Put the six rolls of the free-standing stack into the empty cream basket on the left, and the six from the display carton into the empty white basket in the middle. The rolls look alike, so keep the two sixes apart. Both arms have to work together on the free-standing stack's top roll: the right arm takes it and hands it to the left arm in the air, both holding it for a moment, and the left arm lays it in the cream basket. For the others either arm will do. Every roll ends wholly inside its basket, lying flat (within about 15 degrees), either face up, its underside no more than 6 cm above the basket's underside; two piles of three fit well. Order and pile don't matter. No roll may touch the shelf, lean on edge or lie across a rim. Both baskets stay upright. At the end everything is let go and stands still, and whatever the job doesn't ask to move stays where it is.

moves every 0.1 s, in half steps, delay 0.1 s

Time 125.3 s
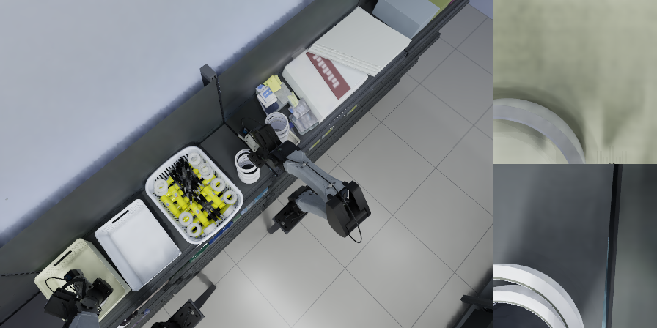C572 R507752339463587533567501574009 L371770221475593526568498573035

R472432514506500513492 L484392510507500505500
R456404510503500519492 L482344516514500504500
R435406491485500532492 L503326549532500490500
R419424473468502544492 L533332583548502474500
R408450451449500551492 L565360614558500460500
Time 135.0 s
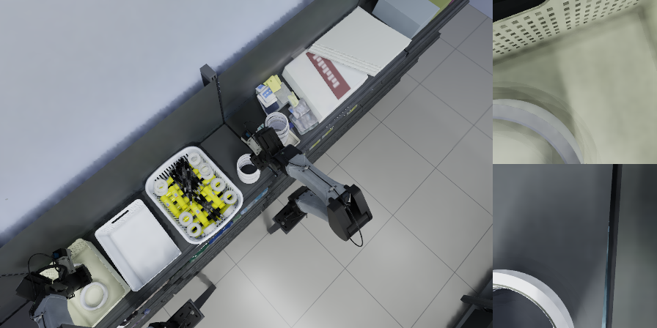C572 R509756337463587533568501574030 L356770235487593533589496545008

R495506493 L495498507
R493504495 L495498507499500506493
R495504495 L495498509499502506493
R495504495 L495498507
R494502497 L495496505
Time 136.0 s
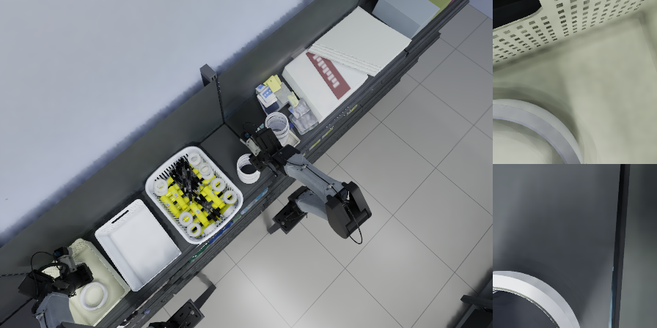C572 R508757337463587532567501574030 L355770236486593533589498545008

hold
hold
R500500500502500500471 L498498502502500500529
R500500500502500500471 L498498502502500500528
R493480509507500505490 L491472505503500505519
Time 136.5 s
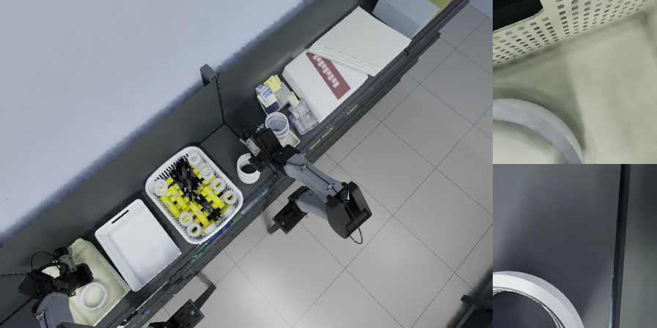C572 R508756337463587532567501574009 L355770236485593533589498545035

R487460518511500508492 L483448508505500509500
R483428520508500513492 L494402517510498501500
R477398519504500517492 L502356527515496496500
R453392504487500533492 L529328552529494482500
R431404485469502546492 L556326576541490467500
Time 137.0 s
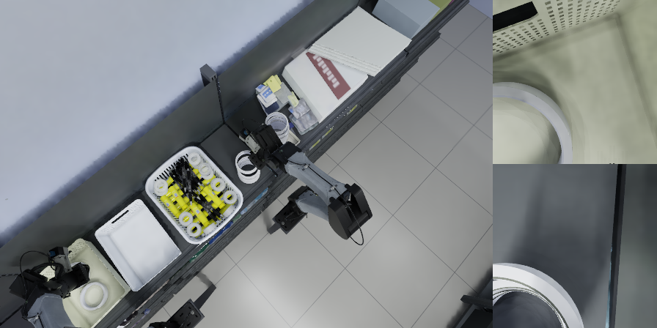C572 R506747338460586532567504574009 L358756237492594534588491546035

R413430460452502554492 L584346594549488454500
R398446446442500557492 L599358602552486447500
R390456434436502558492 L607366605554484443500
R383456427433502559492 L608366608554484443500
R379458425431502559492 L613370606555482441500
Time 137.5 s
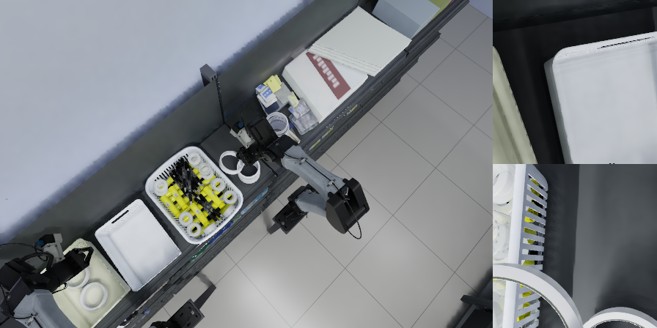C572 R487739330434574509560546565009 L377734254518581556576452545035

R382468419428502557492 L617374603553482437500
R393482415425500548492 L618388597551484434500
R403488416424500542492 L623408586546486428500
R413490426428500537492 L620434569534488426517
R423494431429500529492 L612448554526490427517
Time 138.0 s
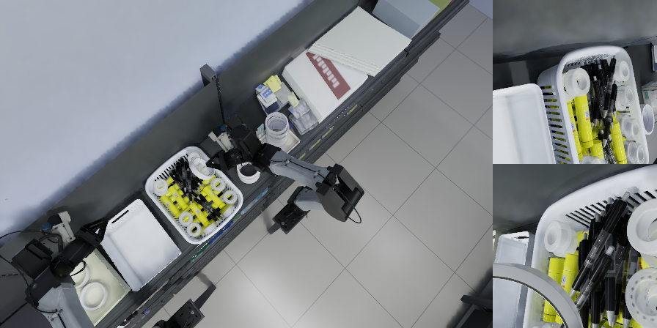C572 R462731319409540490531584545009 L396716277532549581555421526044

R428498438432500523492 L599460542518492430508
R427498444436500522492 L588470534513494433500
R424498447438500524492 L580480531509496437500
R420500453438502522492 L575486528506496440500
R428506464446504511492 L573490530504496442500
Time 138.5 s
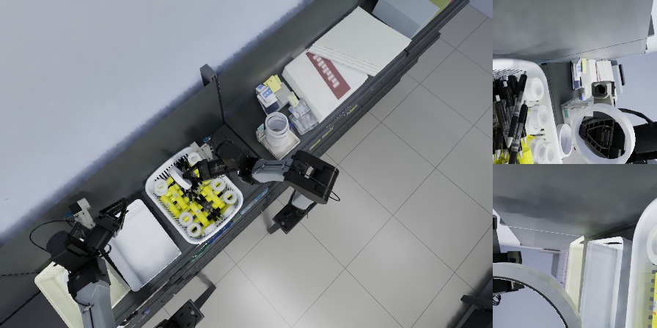C572 R444726306403507477503599517009 L412709288541520589530405508051

R433502477457506504492 L566492533504494444500
R452482499477508505492 L564498545503492446500
R468472510489508507492 L565510559501490446500
R482476516497506506492 L554526562490490456500
R486478512499504506492 L542530560484488468500
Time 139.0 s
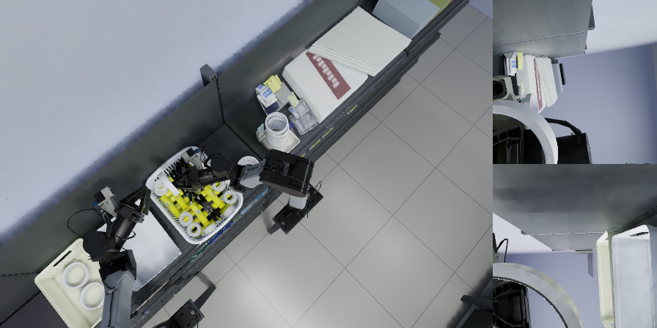C572 R438729302403504478505600498009 L430705298546498589505400496051

R486478510501502506492 L527514550490488483500
R487480508501502506492 L520498547497488492500
R489486507503502505492 L503484535502490498500
R493494505 L493478523504492501500
R497498504 L488480514504494501500
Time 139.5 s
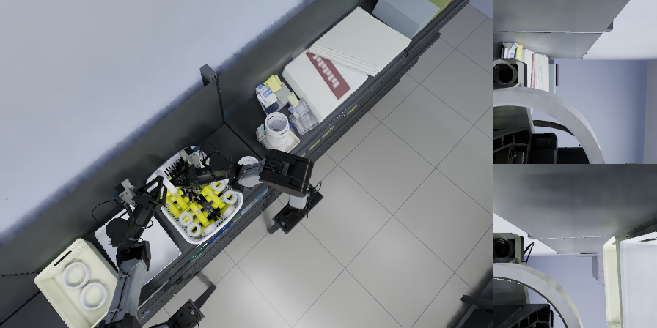C572 R436727303402502479502600498009 L436709304543500590498400502051

L490484511
L492486511
L492486511
L493490507
L495498503
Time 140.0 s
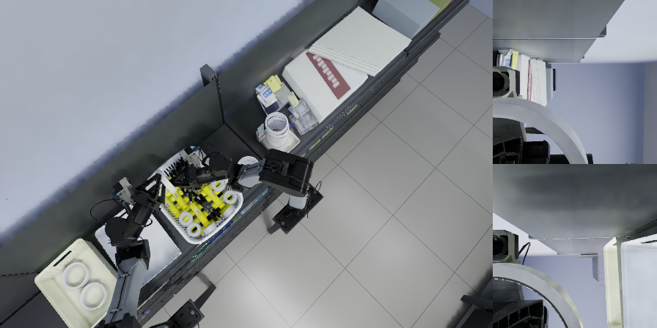C572 R436726303402502479502600499009 L436707306542499591498400500051

L498502502
hold
hold
hold
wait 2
L500500500500500500460
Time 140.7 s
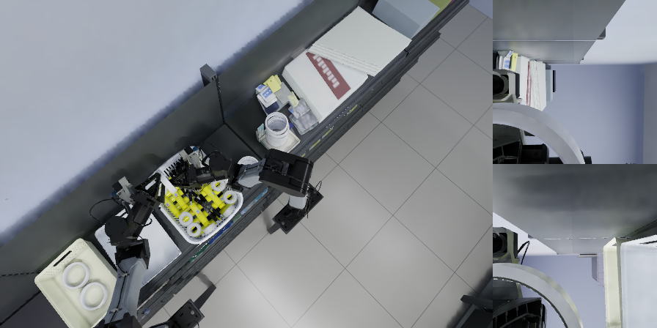C572 R436726303402502479502600499009 L435707306541499591498400500051

L500500500500500500460
L498500500500500500470
L498500500500500500488
L500500500500500500492
L502500500500500500492
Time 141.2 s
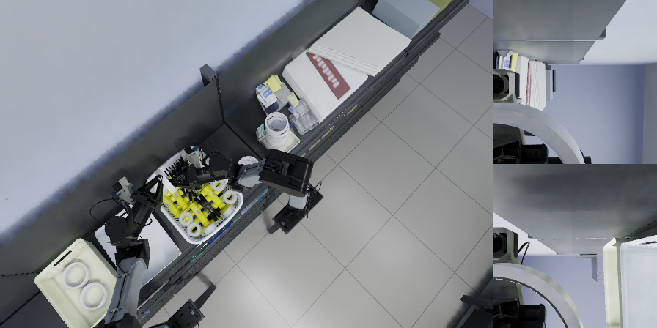C572 R436726303402502479502600500009 L435707306541499591498400500009

R500500498498500500522 L502500500500500500492
R500500498498500500522
R518500515498500500516 L486500486
R536500531 L471500474
R569508540510498489500 L455508445493500509492
R600514536519496478500 L445514418486502516492
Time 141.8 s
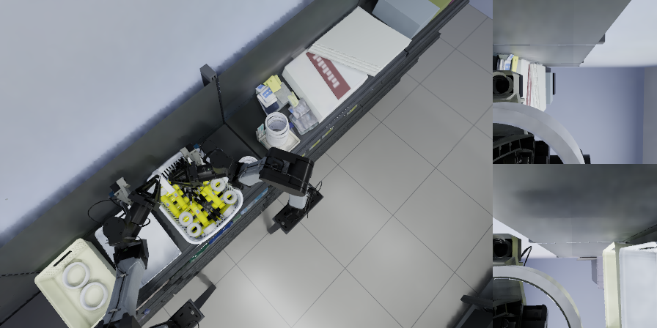C572 R439729309402506482506600498030 L430709305539503592497400504009

R608502521533492478500 L453512403482506528492
R601490512543488482500 L465504402483510538492
R594496507547486480500 L470506407484514544492
R592500509549484481500 L467494415489516551492
R587494512553484481500 L459486416492516557492
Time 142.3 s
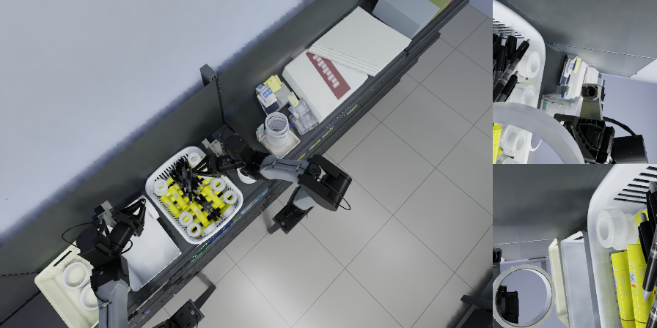C572 R460734314408536482534593512030 L419719285536535587507407535009

R582482517557482482500 L453488413492518561492
R588472524565482481500 L442500405487518567492
R593474529570482477500 L429512399480518572492
R600482534575482472500 L420524392476518575492
R601488540577484466500 L412530389471518579492
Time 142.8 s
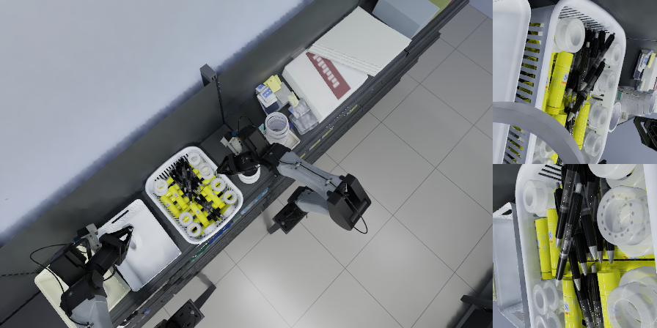C572 R482735316423562487554575538030 L408725263527564572532424556009

R605492545578484460500 L409538383465518578492
R607496545577484456500 L408542378459516575492
R609500547575486452500 L405548372453514574492
R611506546574488450500 L405552366450514570492
R609516547569490451500 L412560359445512563492
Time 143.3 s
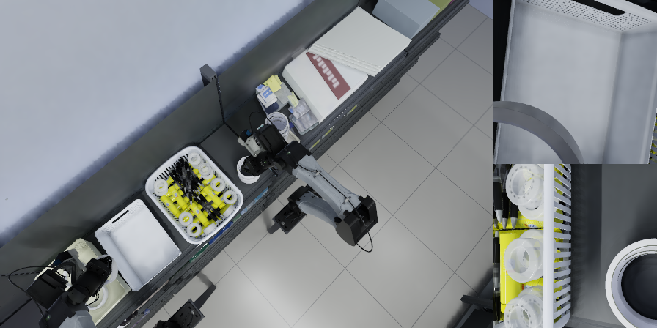C572 R503736320445583511566535566030 L388734240497586550560461570009

R608528549563492450500 L419570356442510557492
R579550541542494461500 L435556382456510542492
R552574529520496470500 L457540405468510528492
R526556518508498483500 L480524443482510516492
R518540504502498488500 L496514469489508509492
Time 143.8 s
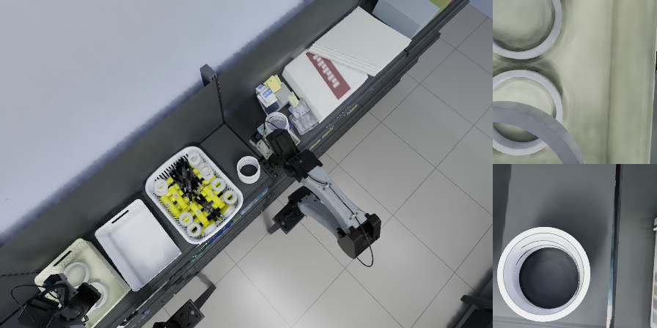C572 R515740328460586533567503574030 L374743219476593528566495575009

R510524499501500494500 L506510487495506505492
R508520499 L507510491
R508520497 L509510491
R508520497 L509508493
R508516497 L507504495
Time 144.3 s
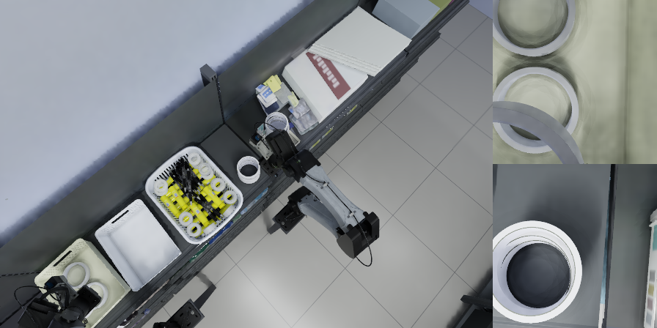C572 R516743328462586533567501574030 L375744218475593527568498573009

R504508499 L503502496
R502504500 L502502498
L500502498
hold
hold
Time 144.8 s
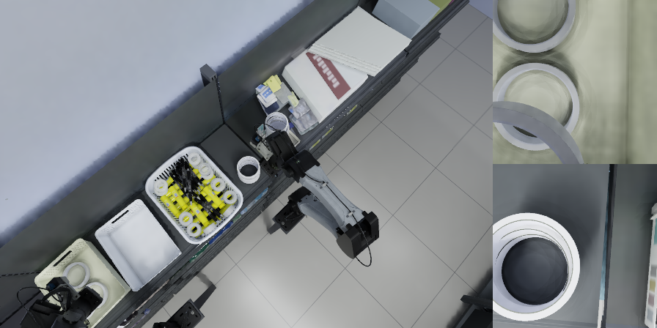C572 R517744328463587533567501574030 L375744217474593526568498573009

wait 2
R493514505 L495516507
R484528510498500498500 L488530513
R474552517 L488562516
R463570523 L490590517497500492492
R467574518494500497500 L500596512496500487492
R476568513492502497500 L504588513495500489492
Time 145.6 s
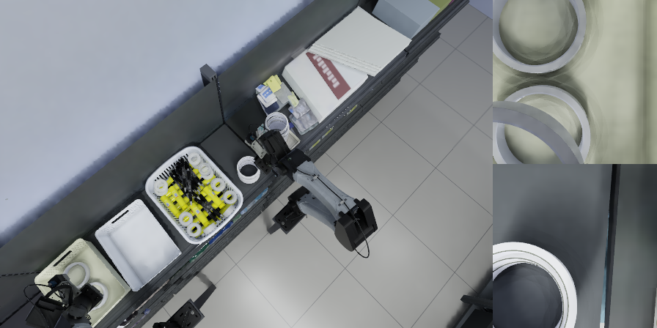C572 R511754334463587533567500575030 L371755219472592527569499573009

R483548508496502499500 L505564511497500492492
R483534506 L507552509499500492492
R488518500 L507534507499498494492
R492510497 L509522505499498494492
R495502495 L509514505499498494492
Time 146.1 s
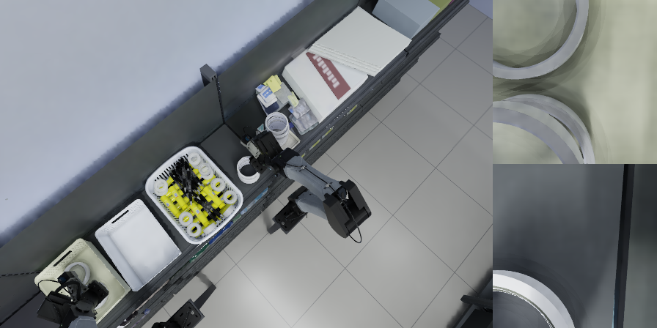C572 R509761336463587533567500574030 L370763220473592527569499572009

R495502495 L507512507499498494492
R495502495 L507510507
R495502495 L507510507
R497500495 L505508505
L502504502
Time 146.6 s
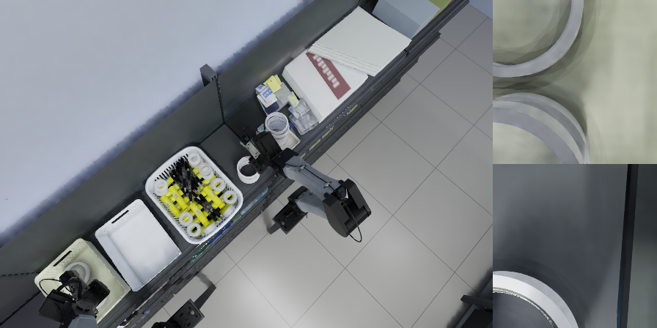C572 R508761336463587532567501574030 L371764221474593526569498573009

hold
hold
hold
hold
R500500500502500500471 L500498502500502500528
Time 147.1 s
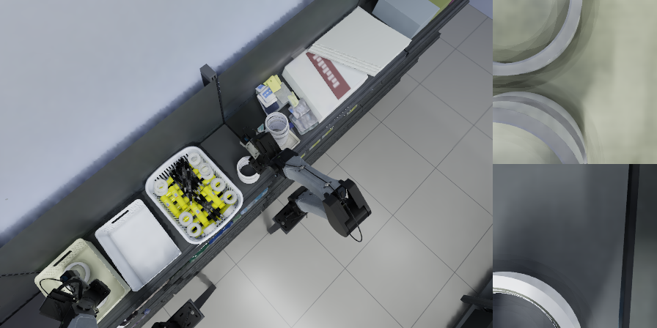C572 R508761336463587532567501574030 L371765221475593526568498573009

R500500500502500500471 L498498502500502500528
R492478511507500505490 L489472505501502504519
R483456522513500510492 L481446509505500509500
R473428519508500513492 L489400525511500506500
R466400513502500516492 L501364538518502498500
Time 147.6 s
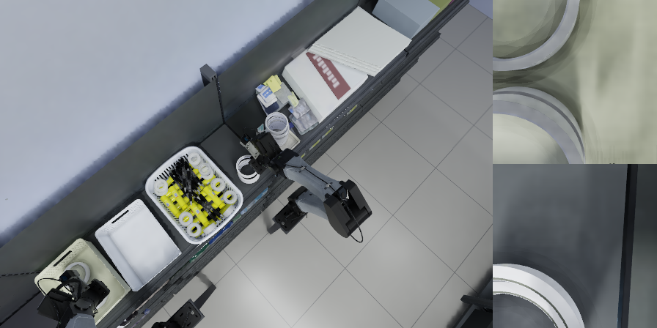C572 R508759336463587533568501574009 L372761221478594525568497573035

R446392499483500532492 L528354573536502485500
R428398484467500546492 L552366606550500473500
R412414464452500556492 L580390626558500460500
R402424452441500559492 L593400634561498450500
R395430441437500560492 L595406634564496446500
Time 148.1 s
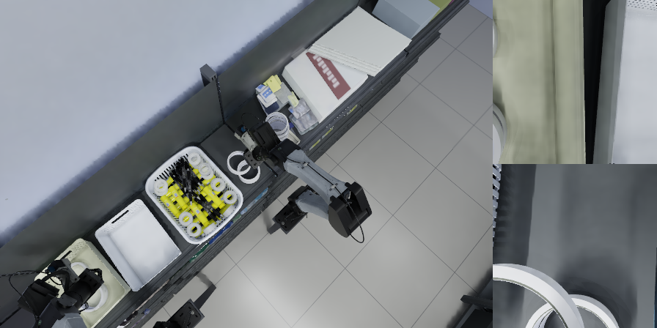C572 R497744333446582518566528570009 L383739238496589545566469568035

R390432434433500559492 L595410634564496442500
R378432431435500562492 L597414630563496440500
R376434431433502561492 L595410632563496440500
R383448425430502555492 L598414623559498435517
R398474419423500546492 L604424607554500431517
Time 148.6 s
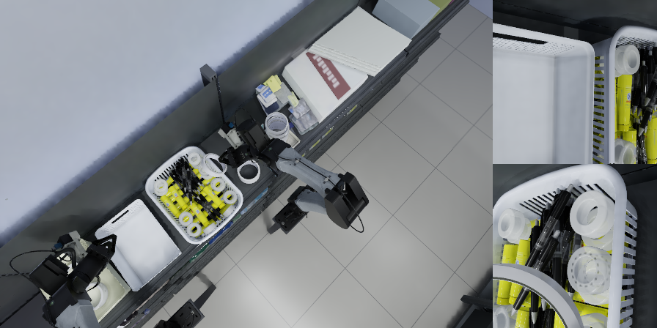C572 R472732324416554497543571555009 L398723266518562576552428546044

R410490423424498536492 L601440587544502429508
R419496430427498528492 L595448570536504430500
R424500437432498525492 L587458556529504435500
R427504444436500522492 L578468549523504439500
R424510447439500520492 L572478546516506440500
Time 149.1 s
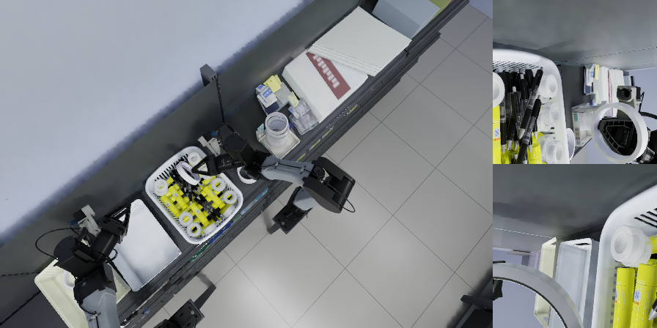C572 R451726311404519481514595528009 L414710286534524591530405514051

R417512454439502520492 L564492547512506443500
R424514467450504511492 L563506553510506445500
R430514478459506502492 L563510559507502448500
R450492497477508505492 L557516558497498461500
R466474510489508509492 L549518555490494472500
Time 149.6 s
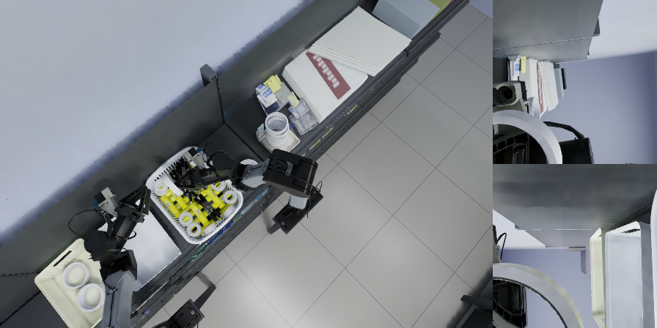C572 R438729301403505477505600501009 L429706298544499590504400497051

R482478514497506506492 L534506549494492487500
R484480512499504506492 L524488546503492494500
R485480508501502506492 L506478531506492499500
R485480508503502506492 L498482518506494501500
R489486507 L491482509506494501500
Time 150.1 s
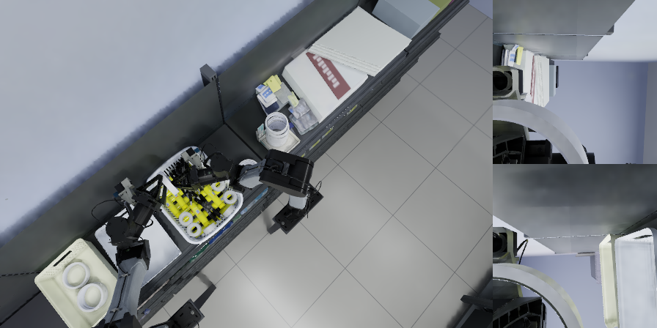C572 R436727303402503479503600498009 L436709305542501591497400503051

R495494503 L493482507506496503500
L495484505506498503500
L497482506506498503500
L497486504
L498490502
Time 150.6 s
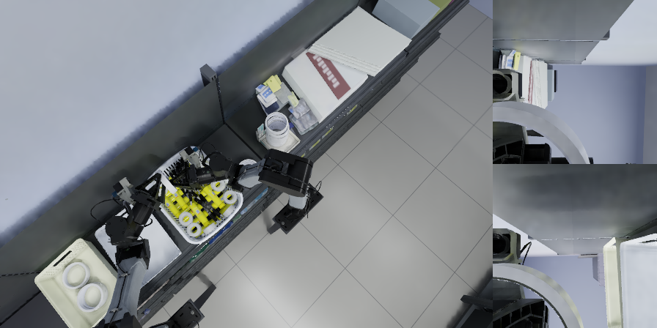C572 R436727303402502479502600498009 L435708306541500591497400501051

L500494500
hold
hold
hold
L500498500502500500460
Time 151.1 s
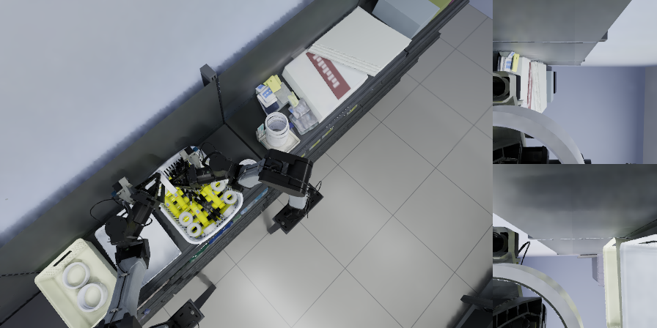C572 R436727303402502479502600499009 L435708306541500591497400501051

L500498500502500500460
L500500500500500500469
L500502500500500500487
R500504498 L500502500500500502491
R500504498 L500502500500500502491
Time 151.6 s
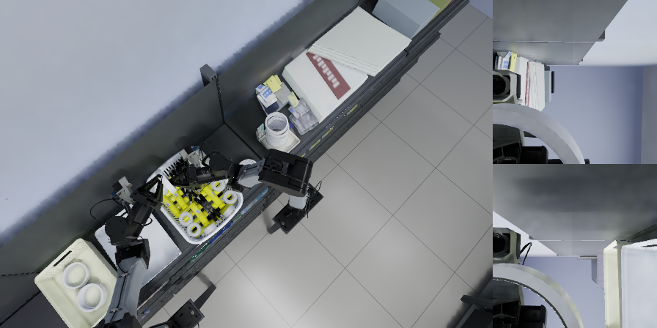C572 R436726304402501480501600501009 L435707306541499591497400501009

R500504498 L500502500502500502492
R500504498
R500504498
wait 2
R500502498496498497522
R500502498496498497522
R516500512498498500516 L487502488
R531496524 L475506474495500495492
R562504537513498494500 L454514451490502503492
R590512539522498485500 L433518428483504510492
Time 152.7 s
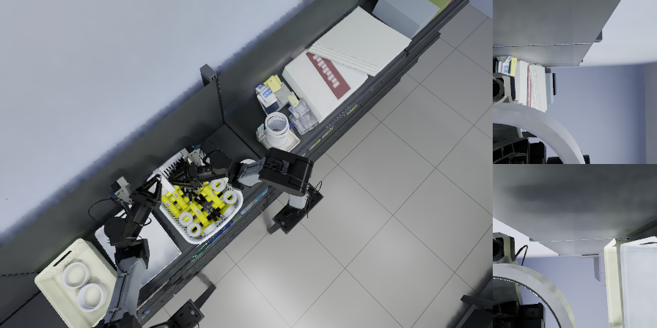C572 R438729307402505480506600496029 L432708305539500592501400500009

R601504528535494483500 L435514416481510522492
R595490517546490486500 L449506414484516530492
R589494510551488485500 L460500422487520537492
R585498510555486483500 L459486432492522541492
R585500512557486484500 L454476435498522546492
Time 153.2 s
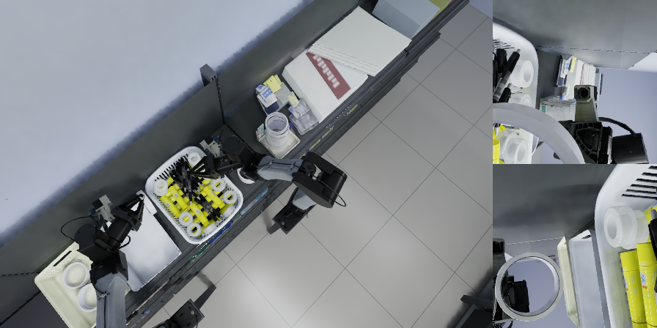C572 R457733313407532481531595507029 L417719290539530587513405527009

R580492517560484486500 L448476436499522548492
R578480523566482487500 L441484431497522552492
R579476529571482485500 L433492430494522556492
R584478532575480480500 L419510426490522561492
R592486539578482474500 L406532420481520564492
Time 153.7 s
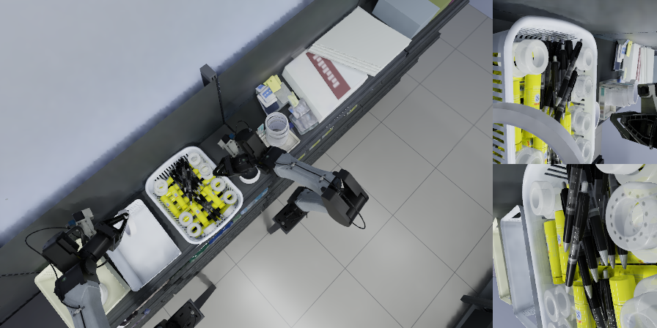C572 R475737314418555483550583526029 L406720276538550578537415537009

R593490543581482471500 L395544413475520567492
R597494546581482467500 L389548408470520569492
R599498546578482462500 L388552404468520568492
R601500546576482458500 L389556398463518566492
R598504548575484456500 L388558392459516563492
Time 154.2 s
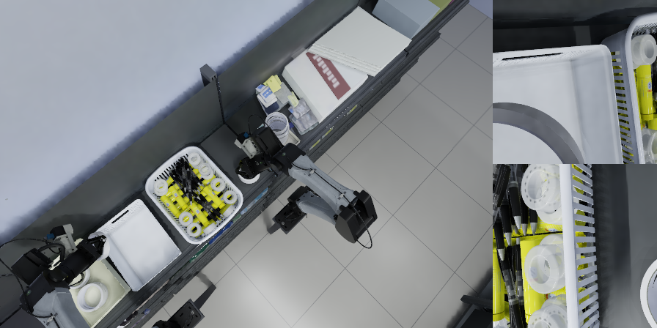C572 R498739318438579502565550557029 L383731257517578560574450544009

R600508548573484452500 L386558387455514560492
R596522548567486453500 L390556386456512555492
R597538546559488454500 L396558389458510553492
R571558538539492463500 L422550405467506534492
R542566530524492473500 L455548419474502515492
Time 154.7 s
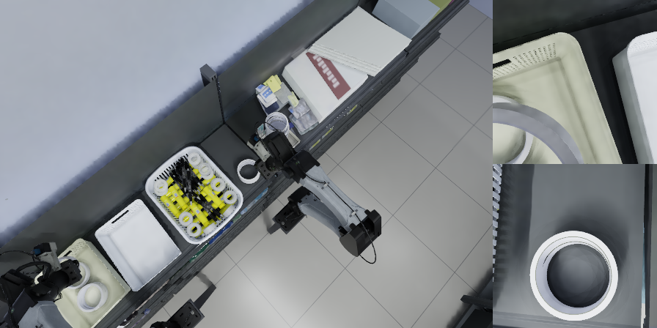C572 R514743325457586529569510571029 L360740238486591540589494545009

R521544521514492484500 L481534449486500502492
R517532506506494487500 L498524471492498497492
R514520502505494491500 L508518483497496494492
R512516502505496493500 L510518487499494492492
R512516502505496493500 L512516487499492490492
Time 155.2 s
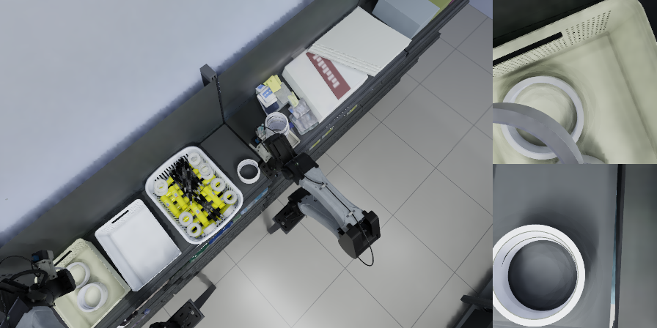C572 R515746327461586532568504573029 L356742233483592534591502541009

R510516501505496495500 L512518487499492490492
R508512501503496494500 L510514489499492490492
R506506501 L509510493501494492492
L508504497501494494492
L508502499501496496492
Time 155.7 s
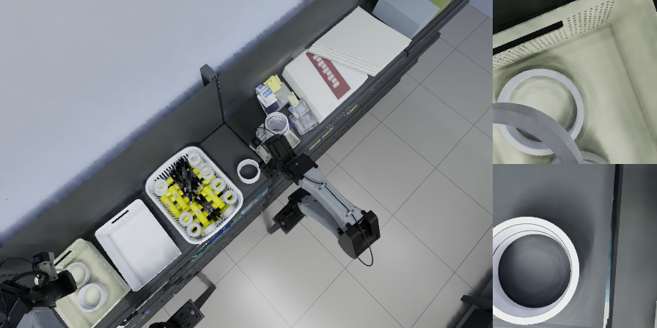C572 R517748327463587533567501574029 L357745231484593533590500544009

L504498501
L504498503
L502496502
L502496502
L502496502
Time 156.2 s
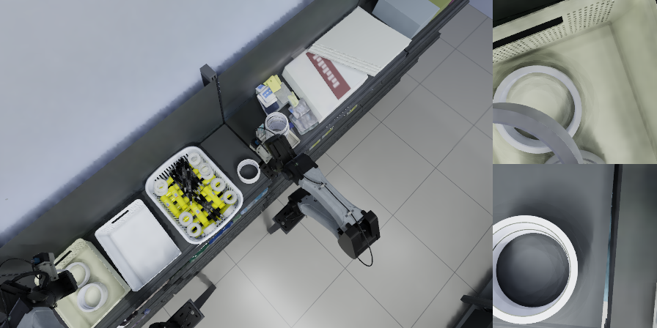C572 R517748327463587533567501574029 L357745231485593533589499545009

L500496502
L502496502
L502498502
L500496502
L502498502
R492514503 L497512510
R485530506 L494526517
R474552517 L489558521
R465570521 L488586527
R468572516495502495500 L495598520499500494492
R474566511495502495500 L500592514497500494492
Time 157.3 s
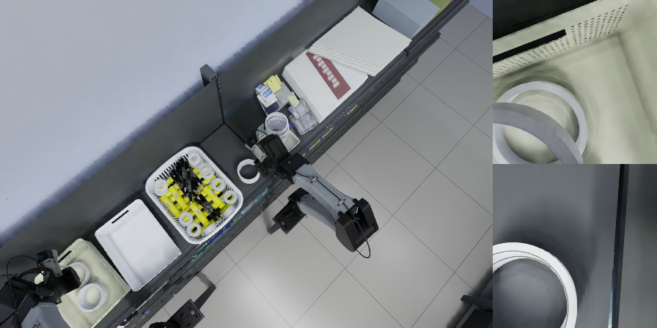C572 R511759332463587533567501575029 L355755234484593534589499545009

R481546509 L499566510
R484534510500502500500 L499550510
R491520505 L497532508
R494510499 L497522506
R496502497 L497516506
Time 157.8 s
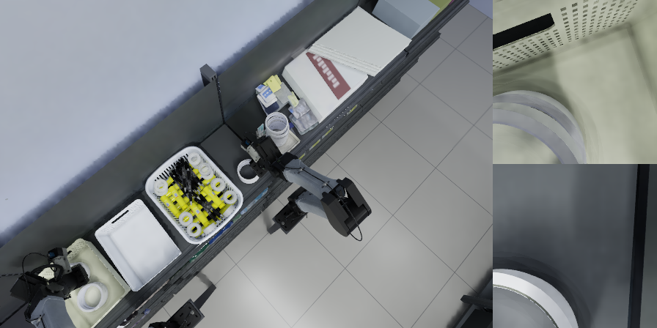C572 R509766334463587533567501574029 L355763235485593534589498545009

R494500499 L497514506
R494500497 L499514506
R494500497 L497514504
L500512502
L500508500
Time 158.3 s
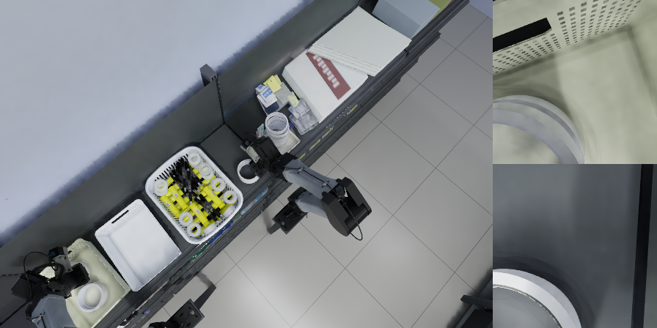C572 R508766334463587533567501574029 L355764236485593534589498545009

hold
hold
hold
hold
R500500500500500500471 L498500498500500500528
R500500500500500500471 L498500498500500500528
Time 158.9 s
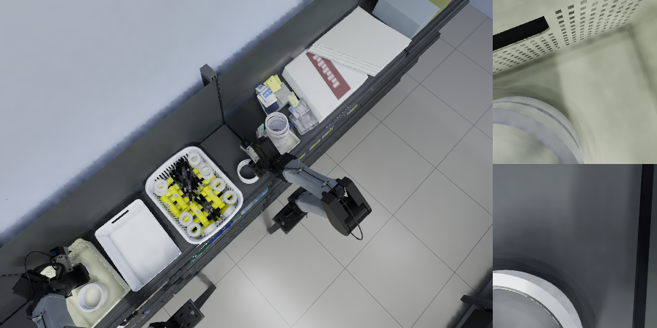C572 R508766334463587533567501574010 L355765236485593534589498545016

R490478513505500505490 L490474503501500504519
R481456522511500510492 L483448506503500508500
R479424519506500515492 L499402520510498499500
R477392519502500518492 L511356534517496492500
R458378508485500534492 L543336569533494478500
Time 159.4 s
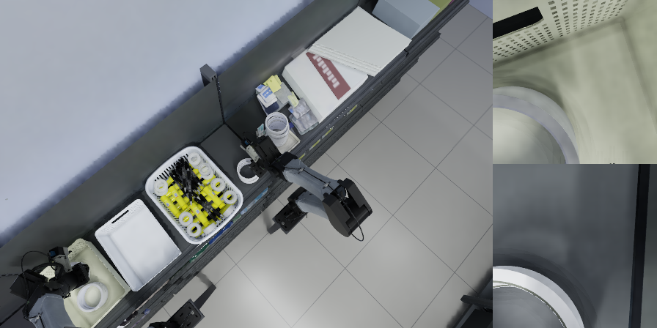C572 R508761334463587532568501574009 L358759236492595531588492546035

R440382494469500548492 L572336597547490468500
R419398471452498556492 L600360611553488453500
R405408455443498561492 L616376613554484445500
R393416443439500562492 L618382613557484441500
R388418434435502562492 L620380613557482439500
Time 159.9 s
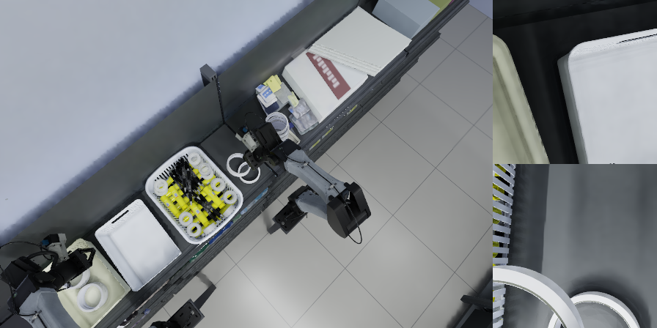C572 R496746330441580512564538566009 L376739254515584552578457546035

R374418432435502564492 L622382608557482435500
R370420434433502563492 L627390602556482431500
R376434431432502557492 L629402588550486428517
R392458423427500546492 L627408578543488425517
R408482423424500536492 L615418562534490426508
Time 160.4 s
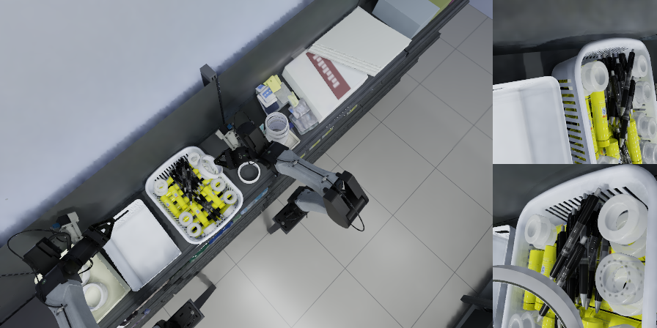C572 R468731321411546493537579550009 L397723277531552580556422529051

R416490432427500528492 L606428549526492427500
R421496441432500523492 L594442537520494430500
R422500447436500522492 L586452532513496433500
R418502450438500522492 L580458531511496437500
R415506454441502520492 L576462535510496439500
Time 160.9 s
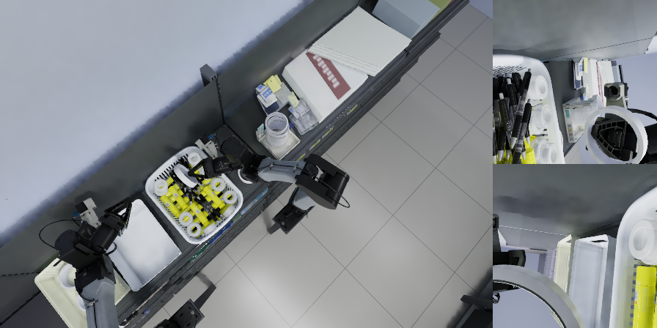C572 R448725308403513478508597522009 L414713290541519589528404507052

R422510467450504511492 L575468543510494443500
R428506480461506505492 L569480554508492443500
R447486501477508505492 L558500561496490453500
R466470510489508509492 L548510561487490466500
R482470514497506508492 L533500553490488483500
